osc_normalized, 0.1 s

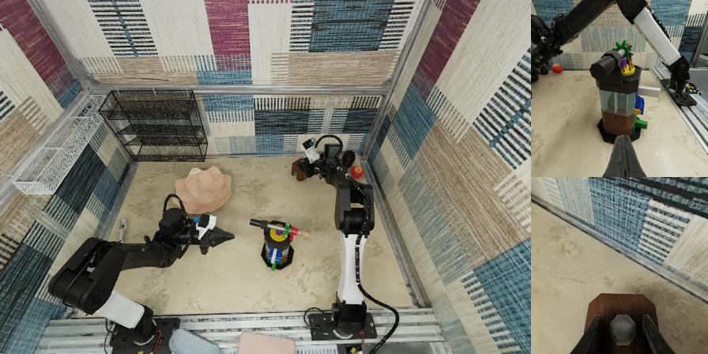R 622 -249 84, 70 50 -51, 58 -81 0, 38. L 238 41 155, -1 -100 -7, -100 1 -1, 0. Camera -132 -73 893, 64 -1 -77, -3 -100 -1

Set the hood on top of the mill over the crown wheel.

[0.000, 0.000, 0.000, 0.000, 0.000, 0.000, 0.24, 0.000, 0.000, 0.000, 0.000, 0.000, 0.000, 1.00]
